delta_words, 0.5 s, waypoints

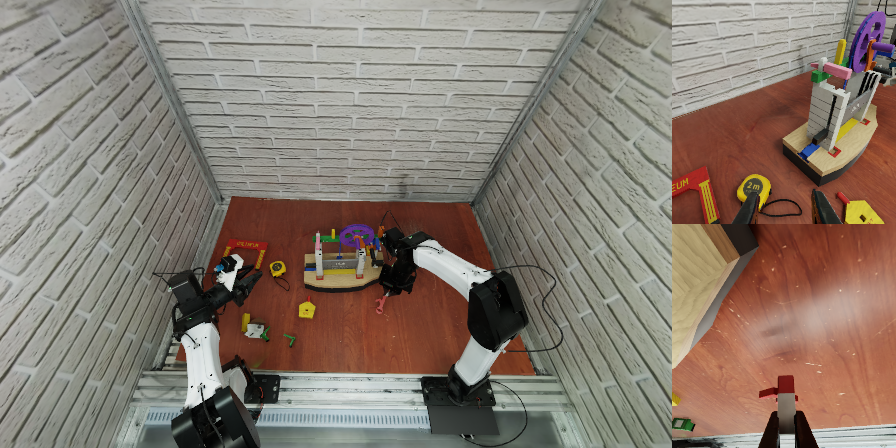R 181 824 368, -19 97 -14, 91 12 -41, 10. L -227 705 376, 63 22 74, 76 -1 -65, 34. Camera 915, 1 79 62, 100 -2 0

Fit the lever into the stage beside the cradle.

R left 6 up 58 away 47 tipaway 40 ccw 10 tipright 7 close 10 L right 0 tipaway 0 close 1
